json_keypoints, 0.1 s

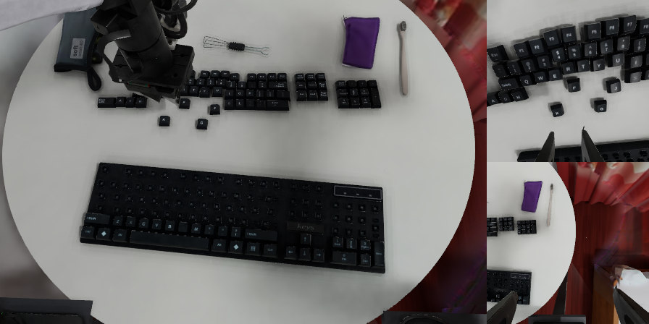R 280 -354 295, 45 2 -89, -1 -100 -3, 92. L 348 123 69, 7 -3 -100, -18 -98 2, 24. Camera 26 -13 535, 42 3 -91, 3 -100 -2
{"right": {"points": [225.3, -356.5, 402.2, 280.2, -298.0, 296.9, 279.5, -409.8, 293.8]}, "left": {"points": [339.0, 127.2, 188.2, 343.7, 101.5, 69.1, 351.6, 144.7, 68.2]}}

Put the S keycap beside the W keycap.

{"right": {"points": [225.1, -356.4, 402.4, 280.1, -297.9, 297.2, 279.5, -409.7, 294.1]}, "left": {"points": [343.5, 114.7, 197.0, 346.4, 89.5, 77.7, 362.2, 129.9, 77.5]}}
